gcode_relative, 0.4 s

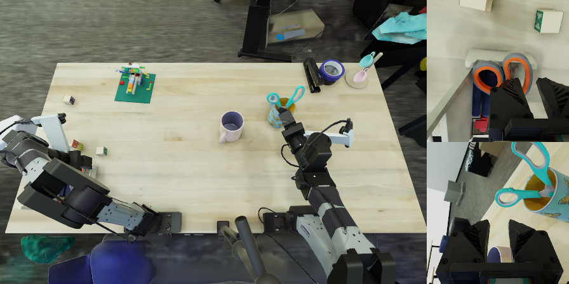R 357 -199 182, 95 19 -24, -12 -48 -87, 27. L 192 510 73, 12 -3 -99, 11 -99 5, 24. Camera -14 35 863, 36 0 -93, 0 -100 0

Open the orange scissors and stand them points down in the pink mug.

T1 G91 G1 X0.0 Y0.0 Z0.0 A0.0 B0.0 C0.0 S27.2
T2 G91 G1 X0.2 Y0.8 Z2.0 A0.1 B-0.1 C0.0 S14.6
